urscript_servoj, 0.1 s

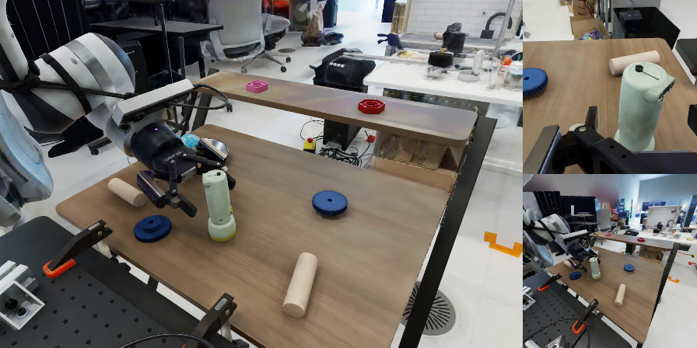R joints 19 45 9 -113 -62 97 -18, 477 10 74, -1 -92 -38, -100 0 1, 82. Camera 185 -321 401, 65 53 -55, 61 -79 -4
servoj([0.3262, 0.7801, 0.1501, -1.9681, -1.0754, 1.6986, -0.3208])
rq_move(10)

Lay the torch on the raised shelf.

servoj([0.3352, 0.7896, 0.1422, -1.9599, -1.0844, 1.6976, -0.3166])
rq_move(131)
